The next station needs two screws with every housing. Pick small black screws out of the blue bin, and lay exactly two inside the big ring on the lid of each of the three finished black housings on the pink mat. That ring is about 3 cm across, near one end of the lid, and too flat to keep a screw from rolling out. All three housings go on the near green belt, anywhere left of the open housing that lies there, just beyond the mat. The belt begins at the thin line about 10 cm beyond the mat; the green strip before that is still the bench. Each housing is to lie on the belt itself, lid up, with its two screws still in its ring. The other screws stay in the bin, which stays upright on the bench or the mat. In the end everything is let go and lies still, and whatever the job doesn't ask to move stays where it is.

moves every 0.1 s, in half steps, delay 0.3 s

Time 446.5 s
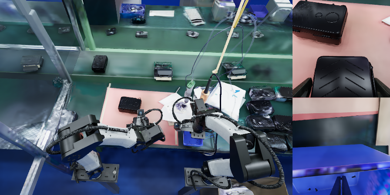C556 R567721342502599514511486598003 L497714351494565576600502506093

R498504502
R498504500
R498504502
R498504502
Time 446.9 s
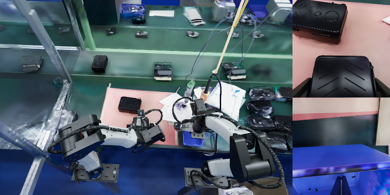C556 R567721342502599514511486598003 L498715351494565576600501506093

R498504500
R498504502
R498504500
R498504500
R498504502
R498504500
R498504502 L500500500500502500494
R498504500 L500500500500500500494
R498504500 L498500500500500502488
R498504500 L498502498498500502488
R498504500 L498502500498500502494
R498504500 L498500500498500502494
R498504500 L498484500498500502494
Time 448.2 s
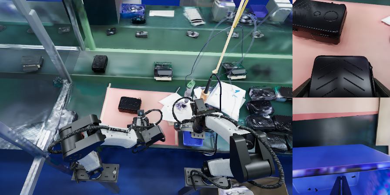C556 R567721342502599514511486598003 L498715351495565576600501506089

R498504500 L498466498498500502504
R498504500 L500442500
R498504500 L500420500
R498504500 L508402506
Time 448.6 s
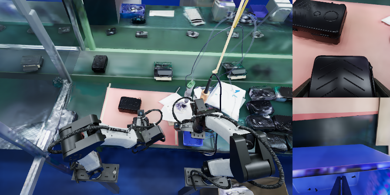C556 R567721342502599514511486598003 L498715351495565576600501506089

R498504500 L513394509504502492500
R498504500 L502406528504502494500
R498504500 L489420547
R498504500 L480440569
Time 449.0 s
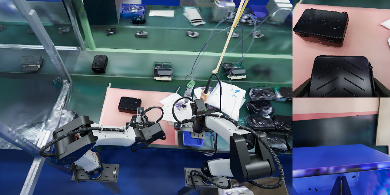C556 R567721342502599514511486598003 L497707351493566575600504506089

R498504500 L481454583500506496500
R498504500 L494460578502510492500
R498504500 L507456586505512486500
R498504500 L513456591509514483500
